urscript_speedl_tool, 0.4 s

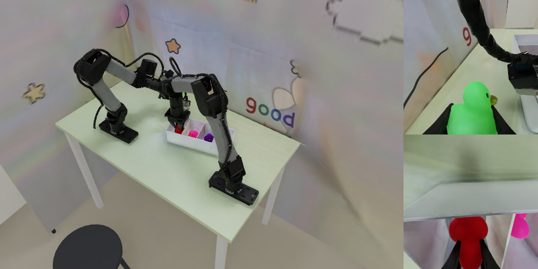R -103 995 1035, 3 100 -4, 93 -4 -37, 23. L -108 925 1205, 93 35 -9, -15 15 -98, 43. Camera 1057, 0 71 71, 100 0 0

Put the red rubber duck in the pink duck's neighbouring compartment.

speedl(in_tool([0.001, 0.000, 0.032, 0.00, 0.00, 0.00]), a=5) # right
rq_move(203) # right
speedl(in_tool([0.000, 0.000, 0.000, 0.00, 0.00, 0.00]), a=5) # left
rq_move(146) # left
